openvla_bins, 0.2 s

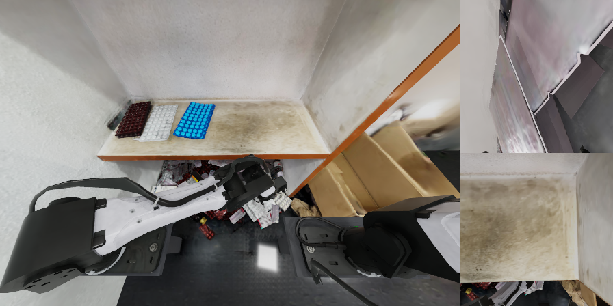R 177 -229 161, 2 11 99, 100 -1 -2, 43. L 97 111 728, -33 -39 86, 20 86 47, 52. Camera 688, -1 -58 -81

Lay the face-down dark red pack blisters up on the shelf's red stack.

128 128 128 128 128 128 117 128 129 130 128 128 128 144
